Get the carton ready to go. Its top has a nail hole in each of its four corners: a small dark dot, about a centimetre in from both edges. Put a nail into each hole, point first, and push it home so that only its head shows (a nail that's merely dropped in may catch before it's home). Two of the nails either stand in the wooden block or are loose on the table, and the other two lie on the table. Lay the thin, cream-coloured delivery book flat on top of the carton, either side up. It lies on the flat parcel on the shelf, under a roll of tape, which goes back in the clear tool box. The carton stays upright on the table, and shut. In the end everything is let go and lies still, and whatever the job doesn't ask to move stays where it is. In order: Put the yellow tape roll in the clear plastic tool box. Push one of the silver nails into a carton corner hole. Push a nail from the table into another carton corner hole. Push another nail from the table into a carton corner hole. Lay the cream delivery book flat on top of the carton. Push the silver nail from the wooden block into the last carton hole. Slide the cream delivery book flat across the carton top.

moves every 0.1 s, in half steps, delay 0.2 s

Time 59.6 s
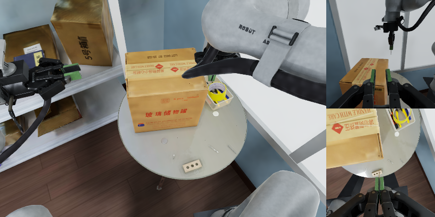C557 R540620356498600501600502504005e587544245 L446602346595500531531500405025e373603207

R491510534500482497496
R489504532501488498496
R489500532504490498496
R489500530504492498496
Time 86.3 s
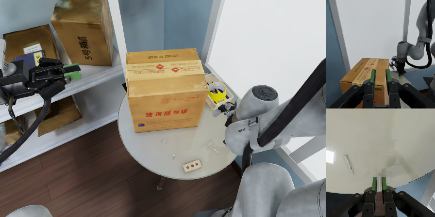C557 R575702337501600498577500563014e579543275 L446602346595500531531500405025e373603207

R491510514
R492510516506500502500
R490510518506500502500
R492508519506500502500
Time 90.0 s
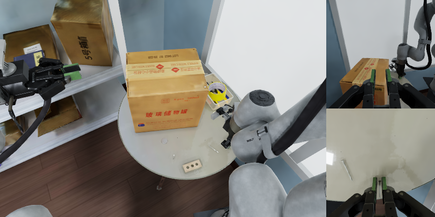C557 R574706338500600500577500563014e586546280 L446602346595500531531500405025e373603207

R501504506
R501504508e512506504
R501504508e512506504
R501504508
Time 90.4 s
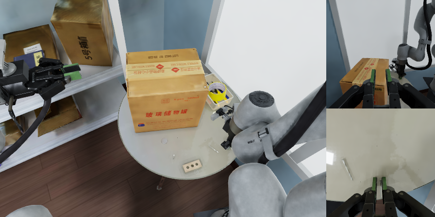C557 R574707337500600500577500564014e586546280 L446602346595500531531500405025e373603207

R502504507
R502504507
R502504507
R502504507
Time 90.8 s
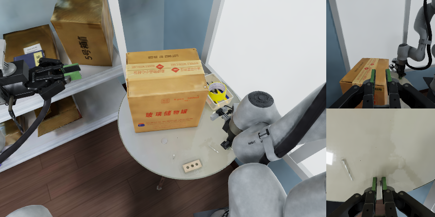C557 R574707338501600501577499564014e586546280 L446602346595500531531500405025e373603207

R502504507
R502504507
R502504507
R502504507
R502504507
R502506507
R502508507
R502508507
R502508507
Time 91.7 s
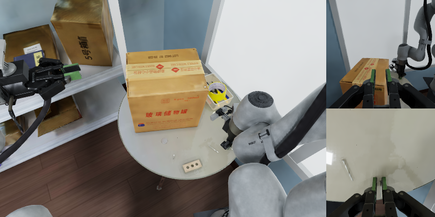C557 R574707338501600501577499564014e586546280 L446602346595500531531500405025e373603207

R502508507
R502508507
R502508507
R502508507
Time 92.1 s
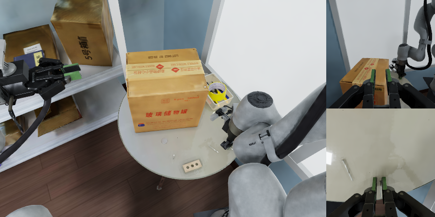C557 R574707338501600501577498564014e586546280 L446602346595500531531500405025e373603207

R502508507
R502508507
R502508507
R502508507
R502508507
R502508507
R502508507
R502508507499500502486
R502508507499500502486
R500500500500500500490
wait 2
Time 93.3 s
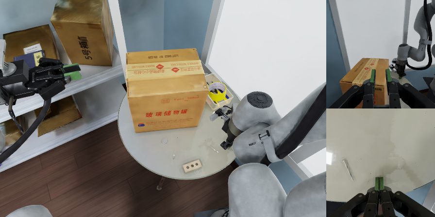C557 R574707337501600501577499564004e586546280 L446602346595500531531500405025e373603207

hold
R500484500
R500468500
R503448497
R514438486499500494496
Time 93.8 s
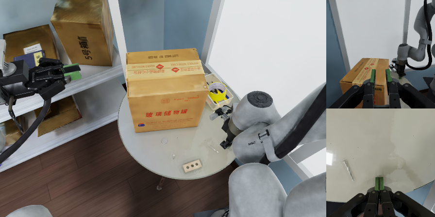C557 R572705339499600502578500563004e585546278 L446602346595500531531500405025e373603207

R523424475496502492496e523488367 L517498504485500496505e503476505
R521410471495504493496e563506334 L536498509471500492505e504464514
R517418475497506497496e573514343 L540500512469500493500
R504400485500508500496e590530326 L544504515468498495500
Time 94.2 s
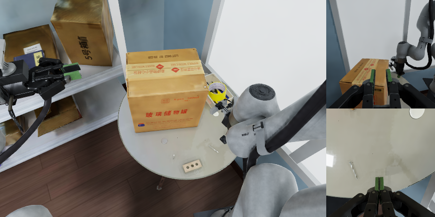C557 R573698339501600501578498563004e584544268 L447601346595498531531495405030e373602207

R492390491502510504496 L546504519465496495500
R477390487502508507496 L548504521464496494500
R472420480501504506496 L537504517470496496500
R463428473498504506496 L537506517470496496500
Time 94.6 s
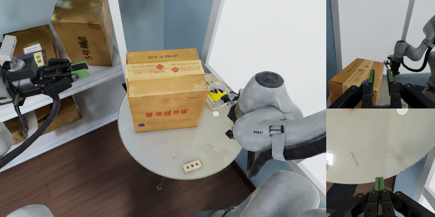C557 R575683340503600502581496559004e592546250 L453601347595498530529480406030e373598210

R457432467495504503496 L539504519468496495500
R450428467492506504496 L543504520464496494500
R456444469492504504496 L537504517471496497500
R456444472493504505496 L537506517470496496500
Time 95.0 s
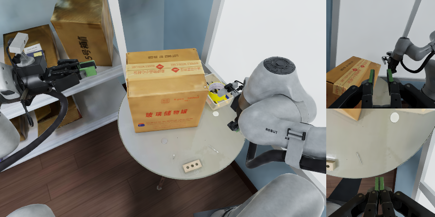C557 R572670340503600504583496556004e599552235 L458600349595497530527466410030e373595212

R456442472492504504496 L539504519468496495500
R450434472492506504496 L543504520464496494500
R456450475490504502496 L536506516471496497500
R450452482490504502496 L539506516470496496500
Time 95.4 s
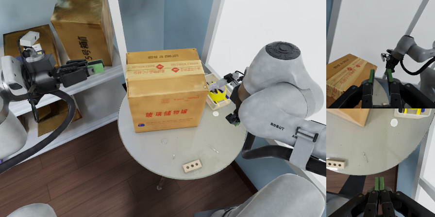C557 R568658340502600505585496552004e602556229 L463600350595497530525453415030e373592216

R445452489489504504496 L539506516468496495500
R434444495489504504496 L543504517464496494500
R443460495489502501496 L536506516471496497500
R439462499489502501496 L537506517471496497500
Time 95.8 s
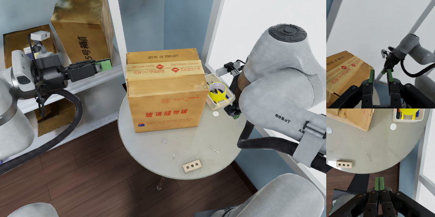C557 R563647342501600506587497548004e603557227 L468600352595497530523441422030e373589219

R437462505487502500496 L540506517468496495500
R430456513487504500496 L543506517464496494500
R440472510486502499496 L537506515471496497500
R438476516485502496496 L537506515471496497500
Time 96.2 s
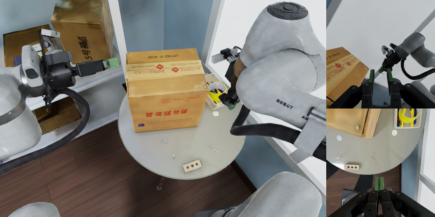C557 R557637345499600507589498546004e603556230 L474599353595497530520430431030e374587223

R435478522485502496496 L539506516468496495500
R428472529485504496496 L542506518465496495500
R437482524485502496496 L536508516471498497500
R435482527484502495496 L537506515471498497500
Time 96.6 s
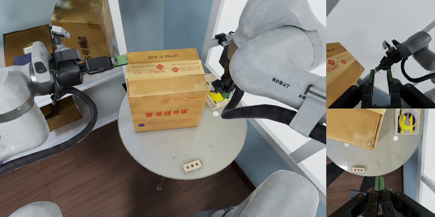C557 R550629350498600507590499543004e601553236 L479599355595497530516421441030e374584226

R431482531484502495496 L537504517468496495500
R424478539485504496496 L539502522465496495500
R432488530487502494496 L533504519471496497500
R431488531487504494496 L536504522471496497500
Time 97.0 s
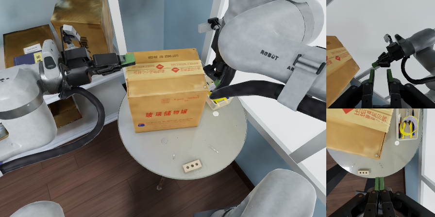C557 R544621356497600506592500540004e596549243 L484599355595497530513413452030e375582230

R428486534487504494496 L539502524470496496500
R422480539487504494496 L548500526467496493500
R432490530487502494496 L539500524473496496500
R429490533485502493496 L539500524471496497500
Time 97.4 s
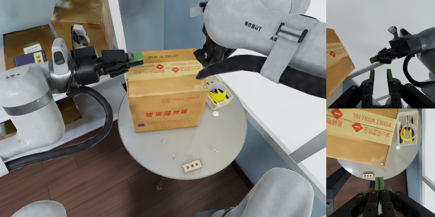C557 R537614363497600506593500537004e590545250 L490599357595498530509407465030e376581235

R425488535485502493496 L539500524470496496500
R419482542487504494496 L541500526465496495500
R428492534487502494496 L535502523473496496500
R432486533487502494496 L537502525471498497500
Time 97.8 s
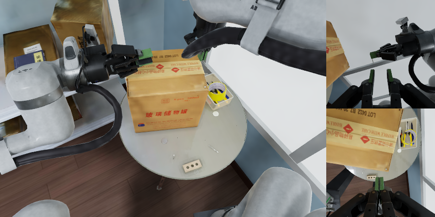C557 R530607369498600506594500535004e583542256 L496599358595497530504403478030e377579241

R435476529487504494496 L538502526470496496500
R434462531488504496496 L541502526468496495500
R441480522488502496496 L531504522476496498500
R451504512488500496496 L548504526484496500500
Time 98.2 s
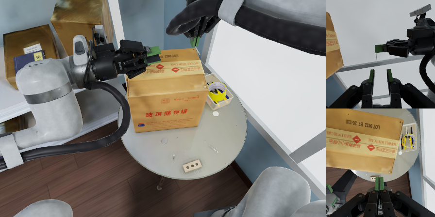C557 R524598374498600505595500532004e575540261 L501598360595497530500400491030e378578246

R462526503488498496496 L560504534490496502500
R467536496488498496496 L571504537493496502500
R467538493488496496496 L571504537
R466538491488496496496 L559506535
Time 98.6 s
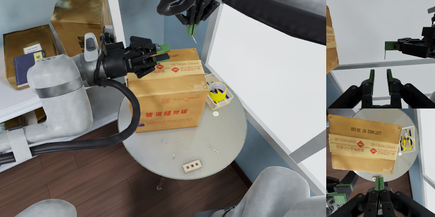C557 R523594377499600505595500530004e571540264 L509598362595498530499400498030e380577254

R469532493490496497496 L543508533
R480522499494498498496 L531506528
R492510501 L523506526
L518506522
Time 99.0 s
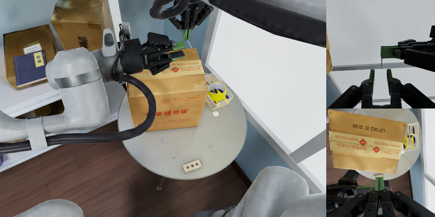C557 R518598376500600500595500531004e568540266 L518598365595499530500400499030e383577263

R504496498 L516506521
R505494497 L515506520
R504498495 L518506520
R502498494 L516506518
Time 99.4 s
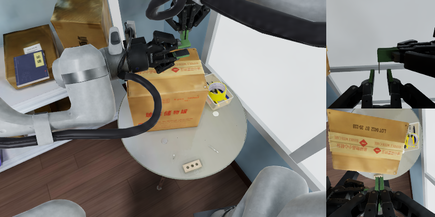C557 R518599376501600500595500530004e567539267 L521598366595500530500400499030e384578267

R499500494 L512506517
R499500494 L506506515
R499502494 L500506513
R501504496 L498506512
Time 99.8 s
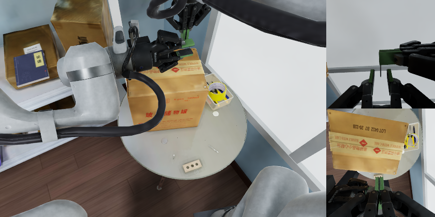C557 R518598376500600500595500531004e567540267 L523598367595500530500400499030e385578269

R500504497 L498504512
R500504497 L500504510
R498504499 L501502506
hold
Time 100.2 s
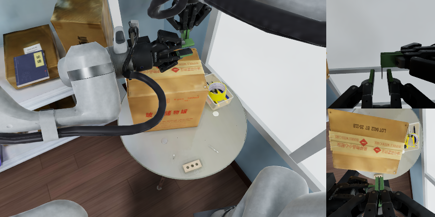C557 R519598376500600500595500531004e568540267 L523599368595500532500400499030e385579270

hold
hold
hold
hold
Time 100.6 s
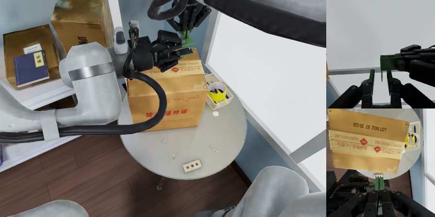C557 R518599375500600500595500532004e568540267 L523599369595499532499400499030e385581271

hold
L500498500500500503485
L500498500500500503485
L500498500500500503473
L501498498500500503483
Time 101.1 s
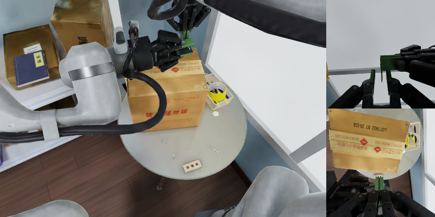C557 R518599375500600500595500532004e568540267 L523599369595499532499400498017e385581271

L501498498500500503485
L501498498500500503493
hold
hold
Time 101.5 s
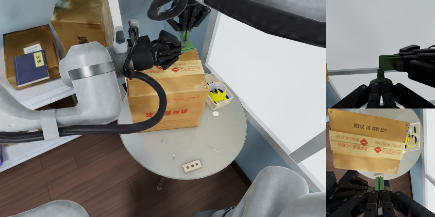C557 R518599376499600500595500532004e568540267 L523598369595499532500400498002e385581271

hold
hold
hold
hold
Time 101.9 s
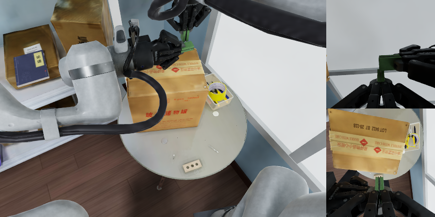C557 R518599376499600500595500531004e568540267 L523598369595500532501400497002e385580271

hold
R500500500498500499514
R500500500500500500512
R500500500498500499511
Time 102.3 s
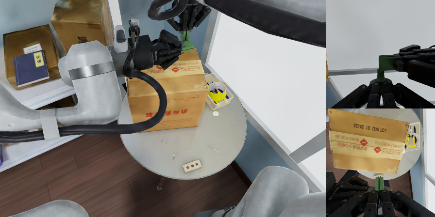C557 R518599376499600500595500531005e568540267 L523598369595500532501400498002e385579271

hold
hold
hold
hold
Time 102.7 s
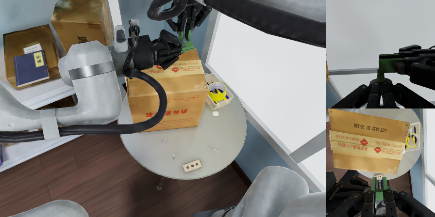C557 R518599376500600500595500532016e568540267 L523598369595500532501400499002e385579271

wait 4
L500506497516502505498
L498510499531502510498
R502496501 L498514499544502513498
R499496502 L497516503550500515498
L498518506553500514498
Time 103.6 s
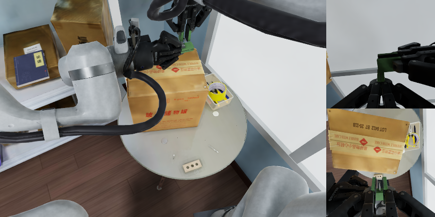C557 R518599375500600499595500531016e567539267 L523599369595501532505401488002e385580271

L497520510553500514498
L498522512553500514498
L500522513553500514498
L501522514554498516498
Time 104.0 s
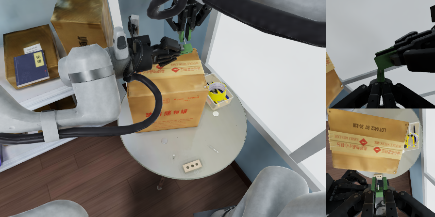C557 R519599376500600500595500531016e567539267 L522601369595501531513408463002e384582271

L503520515555498514498
L503518515554498513498
L503518518554500513498
L502518520553500514498
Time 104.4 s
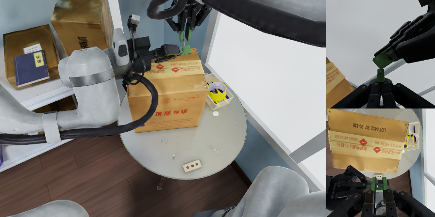C557 R518599376500600499595500531016e567539267 L522603370595502531521423439002e382587273

L501518521553498514498
L501518521553498514498
L501516521553498514498
L502516523553498514498
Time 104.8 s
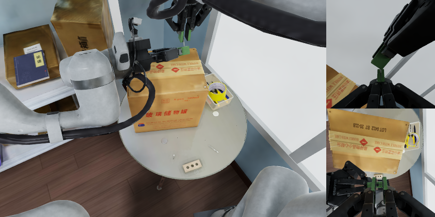C557 R518599376500600499595500531016e567539267 L521604371595501530526444421002e381591275

L501514524553498514498
L501514524553498514498
L501512527551498513498
L500510528551496513498
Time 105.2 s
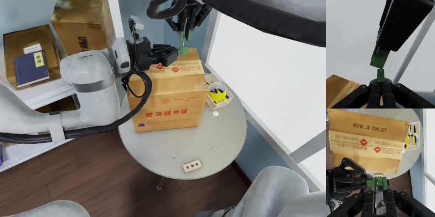C557 R518599376500600499595500531016e567539267 L521605373595502530529470409002e380594276

L500510531551496513498
L503508528538496507498
L504508524523498503498
L505506522511496499498
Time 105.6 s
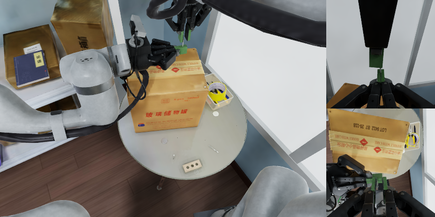C557 R518599376500600499595500531016e567539267 L520606374595502530530495405002e380597276

L506506521507496498498
L506506521
L505506519
L505506517
